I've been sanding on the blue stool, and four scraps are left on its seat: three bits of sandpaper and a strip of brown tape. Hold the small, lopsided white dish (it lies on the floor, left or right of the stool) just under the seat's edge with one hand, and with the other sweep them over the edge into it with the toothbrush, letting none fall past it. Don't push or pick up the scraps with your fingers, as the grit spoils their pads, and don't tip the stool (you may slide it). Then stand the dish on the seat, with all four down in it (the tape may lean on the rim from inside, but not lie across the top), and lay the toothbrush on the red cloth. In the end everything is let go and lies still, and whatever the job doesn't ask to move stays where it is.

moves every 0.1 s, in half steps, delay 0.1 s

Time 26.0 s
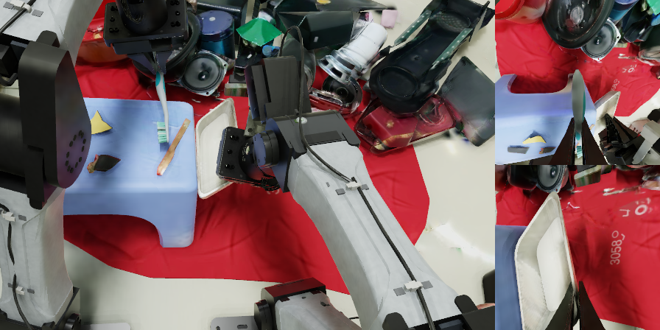C559 R517656341481589540597523496008 L488635366517599500598483508010

L504500500
hold
hold
hold
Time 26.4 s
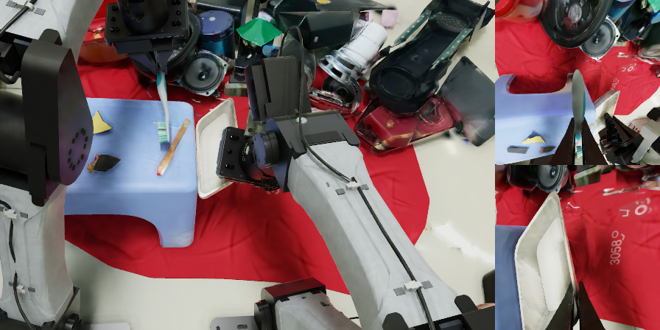C559 R517656341481589540597522496008 L488635366518598499598482507010

hold
hold
R504500498 L495508489504514500490
R507500495 L490514477510526501490
R507500489 L490524477508524501490
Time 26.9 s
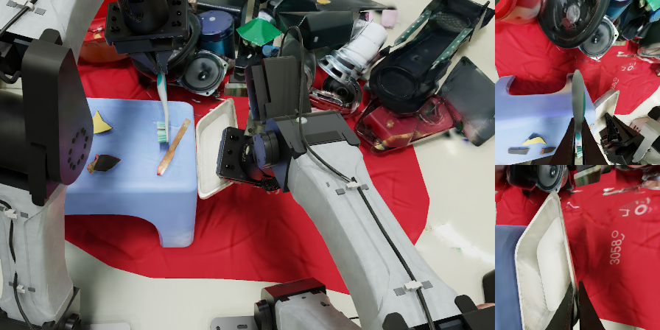C559 R517656341481590540597522496008 L488636366518598499598482504010

R504500482502498500493 L490516477508516501490
R501498486 L497506488508508501490
R499502490 L503504488
R499508490 L511506489
